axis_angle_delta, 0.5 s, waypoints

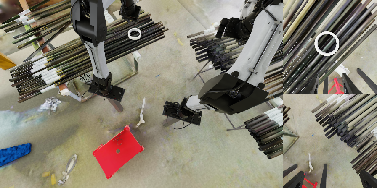R 282 -280 301, 45 -1 -89, 0 -100 1, 95. L 406 192 161, 28 -1 -96, -1 -100 1, 42. Camera -202 -49 712, 32 10 -94, 30 -96 0

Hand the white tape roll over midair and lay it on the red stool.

left position: 4.7 -2.9 -8.9; rotation: 0.11 0.99 0.07 6.4; gripper: 4.2
